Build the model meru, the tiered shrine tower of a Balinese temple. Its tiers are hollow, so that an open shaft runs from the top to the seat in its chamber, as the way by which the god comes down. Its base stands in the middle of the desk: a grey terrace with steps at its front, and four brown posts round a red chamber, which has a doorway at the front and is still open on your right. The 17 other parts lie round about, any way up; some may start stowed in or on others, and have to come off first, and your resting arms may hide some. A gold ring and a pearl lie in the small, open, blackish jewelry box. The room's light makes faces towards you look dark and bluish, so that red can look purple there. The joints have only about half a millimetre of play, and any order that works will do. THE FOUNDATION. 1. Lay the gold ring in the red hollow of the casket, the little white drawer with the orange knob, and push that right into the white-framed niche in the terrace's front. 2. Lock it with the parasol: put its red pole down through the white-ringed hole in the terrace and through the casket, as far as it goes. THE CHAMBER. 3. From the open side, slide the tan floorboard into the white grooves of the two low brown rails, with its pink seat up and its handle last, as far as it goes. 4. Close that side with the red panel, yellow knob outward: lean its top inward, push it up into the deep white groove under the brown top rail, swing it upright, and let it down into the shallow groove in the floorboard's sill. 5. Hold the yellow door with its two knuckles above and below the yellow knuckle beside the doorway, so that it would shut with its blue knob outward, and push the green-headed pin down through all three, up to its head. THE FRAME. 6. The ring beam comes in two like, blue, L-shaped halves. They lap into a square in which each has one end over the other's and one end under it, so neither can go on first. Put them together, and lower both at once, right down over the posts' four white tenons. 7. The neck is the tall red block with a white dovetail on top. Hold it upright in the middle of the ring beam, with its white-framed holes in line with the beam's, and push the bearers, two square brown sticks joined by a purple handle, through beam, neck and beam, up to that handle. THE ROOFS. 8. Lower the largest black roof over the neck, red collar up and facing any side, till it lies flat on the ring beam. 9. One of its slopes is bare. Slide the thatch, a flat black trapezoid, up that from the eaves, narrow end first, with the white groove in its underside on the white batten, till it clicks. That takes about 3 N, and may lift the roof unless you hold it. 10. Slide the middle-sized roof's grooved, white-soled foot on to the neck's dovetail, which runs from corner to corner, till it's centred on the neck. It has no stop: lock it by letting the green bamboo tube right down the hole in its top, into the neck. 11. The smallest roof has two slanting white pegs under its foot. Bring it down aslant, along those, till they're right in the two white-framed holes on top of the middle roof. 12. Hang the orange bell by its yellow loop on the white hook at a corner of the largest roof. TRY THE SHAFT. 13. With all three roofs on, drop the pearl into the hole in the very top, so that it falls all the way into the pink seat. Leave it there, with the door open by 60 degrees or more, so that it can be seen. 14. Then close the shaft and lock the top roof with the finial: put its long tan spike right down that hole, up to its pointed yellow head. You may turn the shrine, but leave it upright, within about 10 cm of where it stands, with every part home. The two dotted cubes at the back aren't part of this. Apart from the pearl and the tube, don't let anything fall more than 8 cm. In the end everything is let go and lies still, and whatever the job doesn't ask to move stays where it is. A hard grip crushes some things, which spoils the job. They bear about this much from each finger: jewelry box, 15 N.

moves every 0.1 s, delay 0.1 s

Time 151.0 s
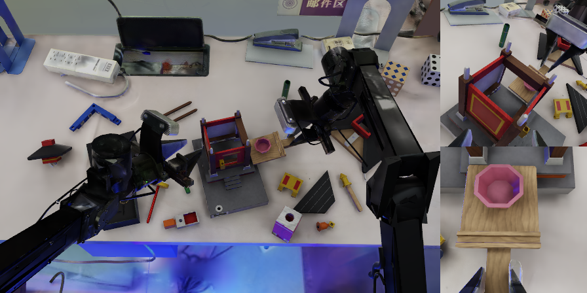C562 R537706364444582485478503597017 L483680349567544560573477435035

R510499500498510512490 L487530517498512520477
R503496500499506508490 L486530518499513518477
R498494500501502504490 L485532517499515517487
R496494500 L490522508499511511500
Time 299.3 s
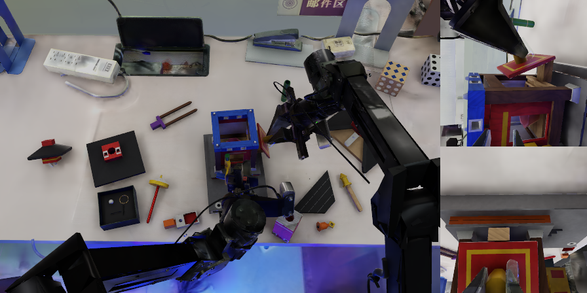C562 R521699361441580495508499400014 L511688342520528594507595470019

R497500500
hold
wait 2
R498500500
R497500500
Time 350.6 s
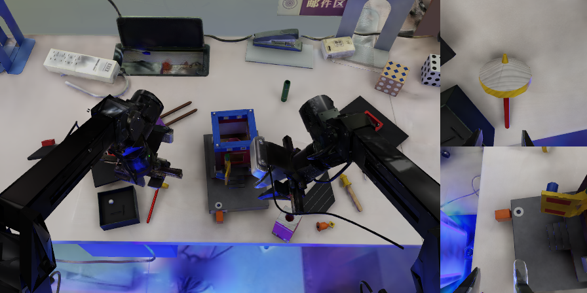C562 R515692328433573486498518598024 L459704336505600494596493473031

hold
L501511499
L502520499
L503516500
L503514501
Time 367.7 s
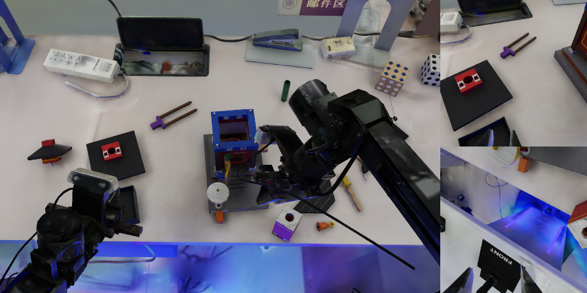C562 R517671314453586482583550524035 L446679324519548586597506476016

R502504491502509488500 L473483484494497500500
R502503495501507492500 L482492488494499501500
R503503496502508491507 L483492491493499500500
R504504494503510489507 L478485494493498499500
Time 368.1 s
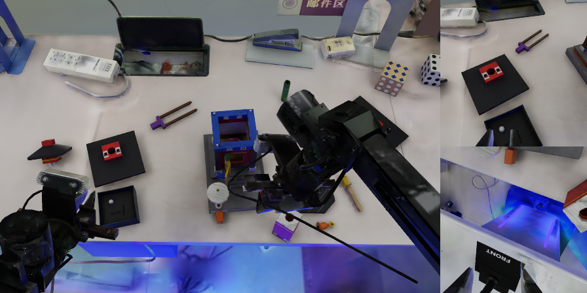C562 R517672310462591486590540517038 L437673320515552584598504480016

R504504493504511489500 L476480494493497498500
R505505493505514488505 L481486506494498498500
R505505492506516486505 L485492517494499498500
R506504492507518486506 L492498514496500499500
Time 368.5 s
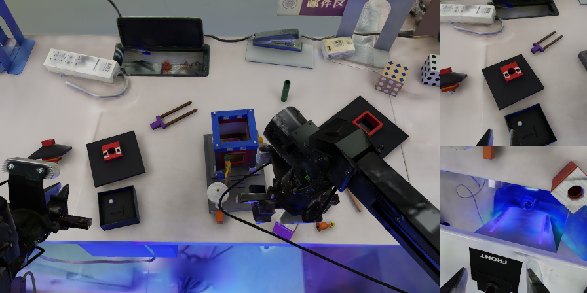C562 R517673305474596494596526505045 L428665323511556582599501486016

R507504494509519487500 L499500504
R508503496510519488506 L502500500
R507502497512519489505
R507501498513520490507
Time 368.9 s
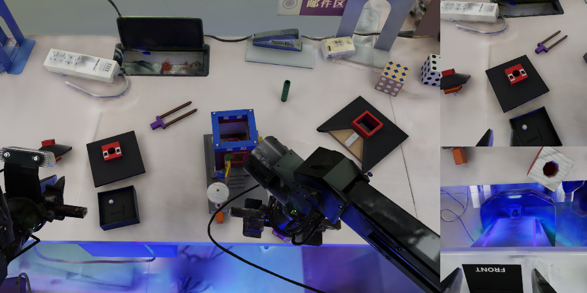C562 R519674300489599506598512487053 L427665324511557581599501485016

R507500499514520492505
R507500501516520493506
R507499501517519494500
R505499502517519495506
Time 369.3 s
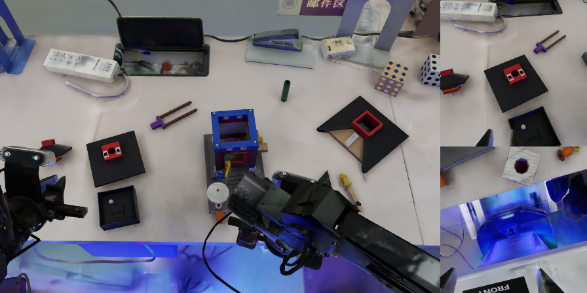C562 R520675297501598522594506467060 L427665324512558581599501485016

R505498503518518495500
R505499503519517496500
R505499503520517496500
R502501504521516496500
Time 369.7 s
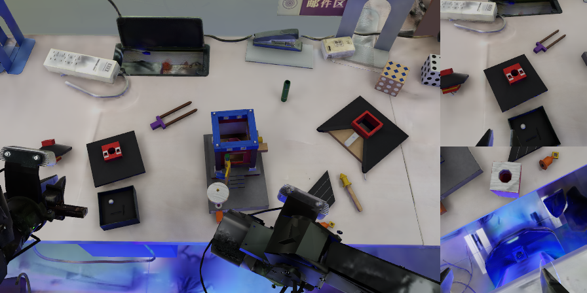C562 R521676296512591539587510451064 L427665324512558581599500485016

R500503505522514495500
R498508504522512491500
R497510504522509489500
R497516505519506485500
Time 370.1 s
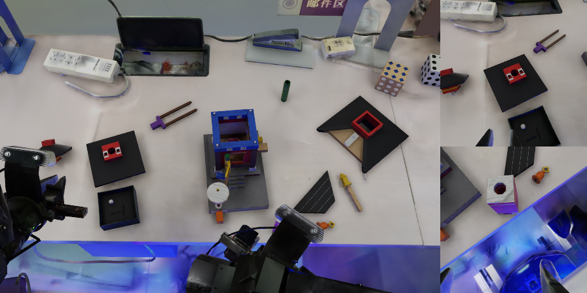C562 R519680294527579555580513442064 L427665324512558581599500485016

R496519506516503483500
R497523508515500482500
R497524511516497482500
R503522519513496486500
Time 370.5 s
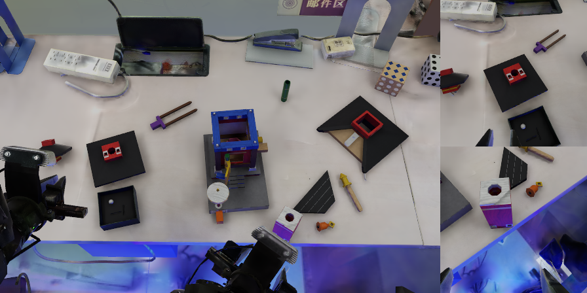C562 R518692295545562565581503441064 L427665324512558581599500485016

R508517523510497491500
R507512524508497495500
R505510520507496496500
R502504514505496497500
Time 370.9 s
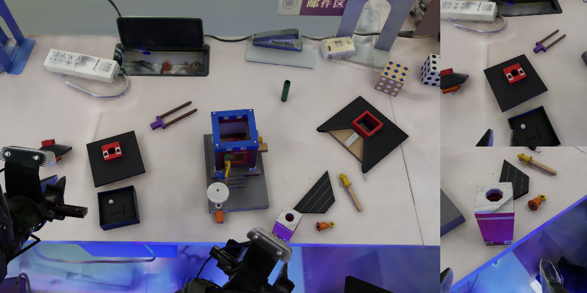C562 R521699301549554568582500442064 L427665324512558581599500485016

R503501513505497497500
R505500513504497498500
R505500513504497498500
R503498511504497498500
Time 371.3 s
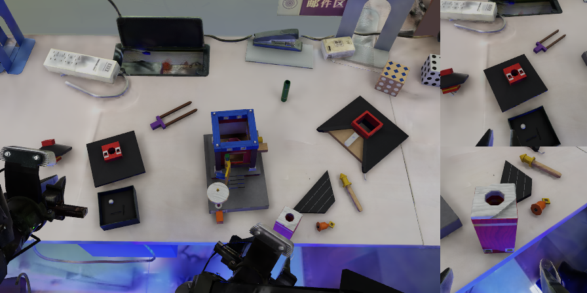C562 R523702304549554569582499443064 L427665324512558581599500485016

R503497511505497498500
R504496511505498498500
R504496511505498499500
R503496510504497499500
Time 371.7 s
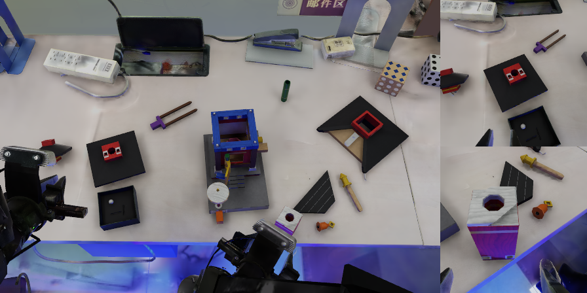C562 R524703306549553569582499442064 L427665324512558581599500485016

R501495508504497498500
R500494506504498498500
R500493505505498498500
R500493505505498498500
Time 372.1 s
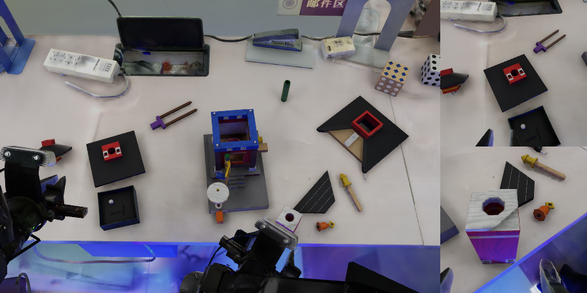C562 R525703307549553569582499443064 L427665324512558581599500485016

R501494505504498498500
R501494505504498498500
R500496503503498498500
R500497502
R501498501
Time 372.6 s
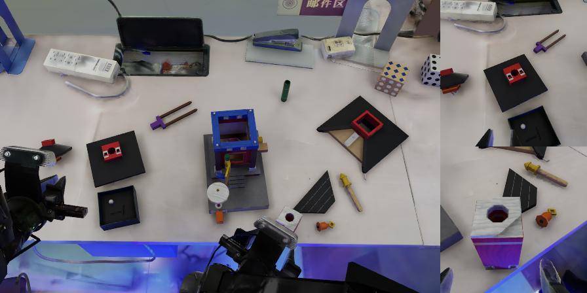C562 R525702308548550572583500444064 L427665324512558581599500485016

hold
hold
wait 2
R505505508
R509510515
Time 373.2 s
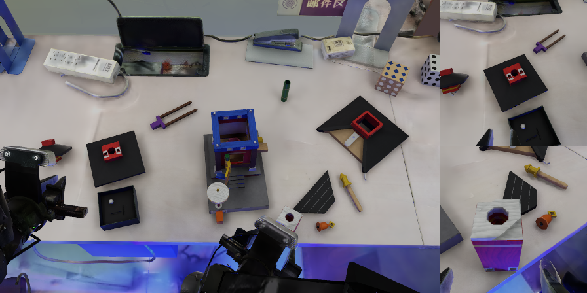C562 R526702309548550572583499445064 L427665324512558581599500485016

R506509513
R503508512
R504508511
R504507511
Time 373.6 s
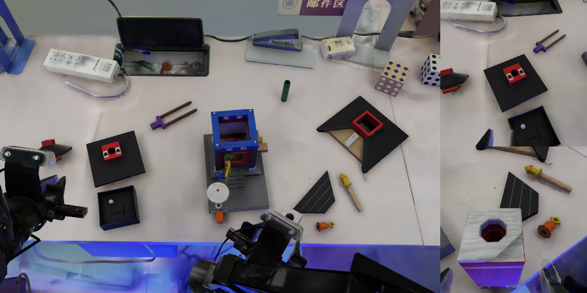C562 R529706314549550572583499444064 L427665324512558581599500485016

R502505509
R502504508
R502504507
R501504507
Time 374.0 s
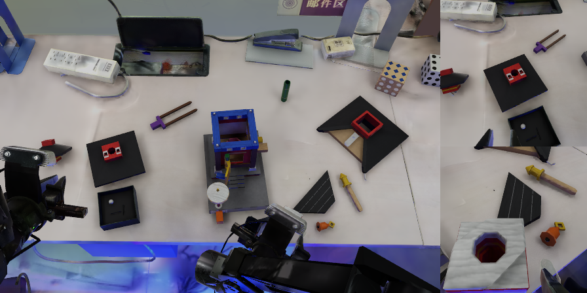C562 R531708316549550572583499444064 L427665324512558581599500485016

R501504507
R502503507
R501502505
R499501503
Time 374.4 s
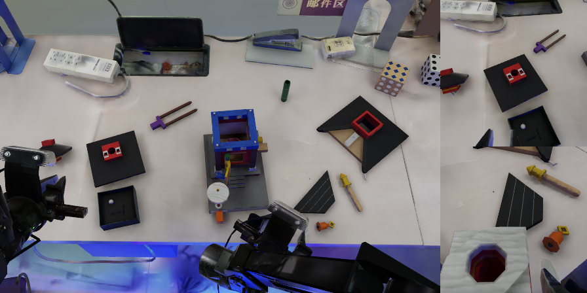C562 R532709318549550572583499445064 L427665324512558581599500485016

R498500502
R498500501501500502464
R499500501500500502464
R499500501500500501478
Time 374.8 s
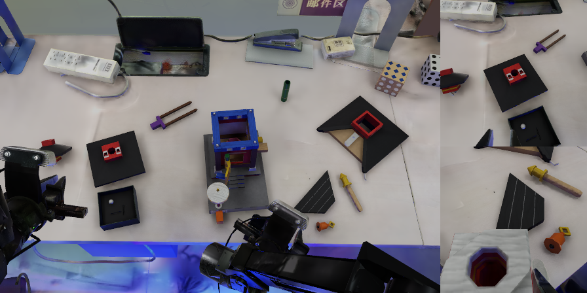C562 R532709318548550572583500445040 L427665324512558581599500485016

R499501501500500501490
R499501500500500501490
R499501500500500501490
hold
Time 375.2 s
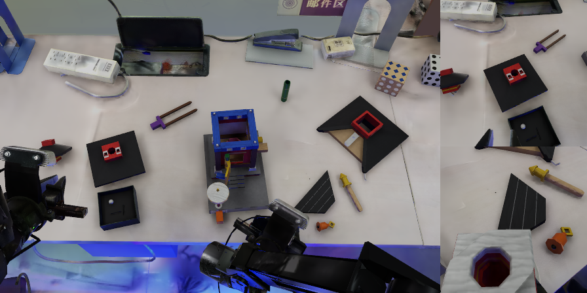C562 R532709319548550572583500445040 L427665324512558581599500485016

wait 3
R499489500 L501491502498503501500
R498478501 L503481505496505503500
R499466501 L506485513495508505500
R500462500499500498490 L508496520493510506500
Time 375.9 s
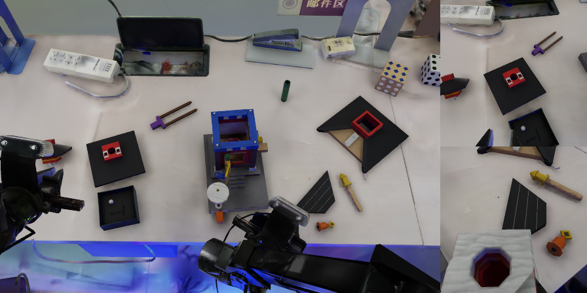C562 R531703319547551572583502445040 L428659327514560578598503480016

R501460500 L509502523492511506500
R502475500 L506501513496507504500
R502476500495499497490 L508503517496508504507
R500469501490498496490 L510505527494511505507
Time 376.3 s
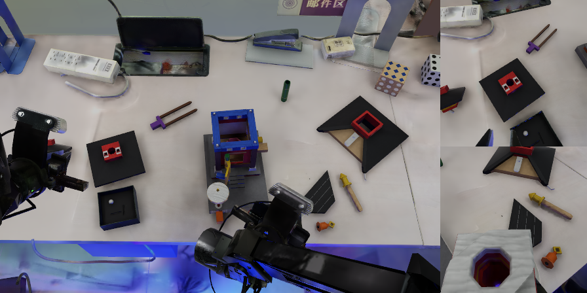C562 R530692319547553570583499445040 L431659335519567572595506469018

R500467501491498497490 L510507527494511504505
R501477500489497496490 L510510525494511504508
R500484500486496496490 L512512527494512504507
R499485501486496496490 L512515527494512505500
